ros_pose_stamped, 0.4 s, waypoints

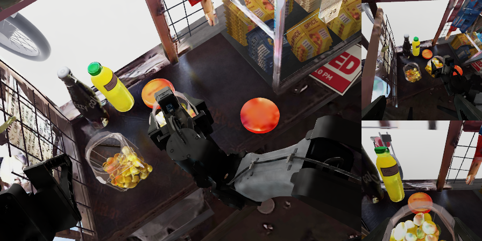R 370 55 135, 96 21 -21, 22 -97 3, 78. L 175 199 426, 78 -10 -62, -4 -99 11, 92. Camera 16 -8 744, 46 7 -88, -24 -95 -21
right_pose: {position: {x: 0.3699, y: 0.0553, z: 0.1350}, orientation: {x: -0.771, y: -0.097, z: -0.627, w: 0.057}}
right_gripper: {position: 0.0780}
left_pose: {position: {x: 0.1751, y: 0.1987, z: 0.4255}, orientation: {x: 0.899, y: 0.008, z: 0.434, w: 0.057}}
left_gripper: {position: 0.0922}

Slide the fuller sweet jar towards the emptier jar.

right_pose: {position: {x: 0.3641, y: 0.0632, z: 0.1286}, orientation: {x: -0.766, y: -0.092, z: -0.633, w: 0.070}}
right_gripper: {position: 0.0373}
left_pose: {position: {x: 0.1751, y: 0.1987, z: 0.4258}, orientation: {x: 0.899, y: 0.008, z: 0.435, w: 0.058}}
